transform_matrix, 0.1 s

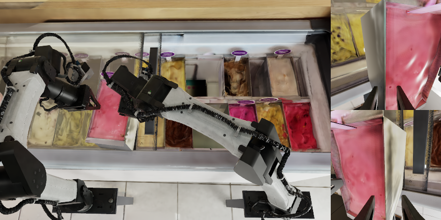R 263 146 185, 18 39 -91, -11 -91 -41, 39. L 278 271 177, 0 -43 -90, -9 -90 43, 27. Camera 1 3 891, 35 5 -94, 2 -100 -5
right matrix: 0.978 -0.113 0.178 0.263 -0.175 -0.906 0.386 0.146 0.117 -0.408 -0.905 0.185; gripper: 0.039
left matrix: 0.996 -0.088 0.001 0.278 -0.079 -0.897 -0.435 0.271 0.039 0.433 -0.901 0.177; gripper: 0.027

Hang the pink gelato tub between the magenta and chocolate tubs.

right matrix: 0.973 -0.112 0.200 0.265 -0.187 -0.893 0.409 0.152 0.133 -0.435 -0.891 0.175; gripper: 0.040
left matrix: 0.996 -0.088 0.000 0.278 -0.079 -0.897 -0.435 0.271 0.038 0.433 -0.901 0.177; gripper: 0.028
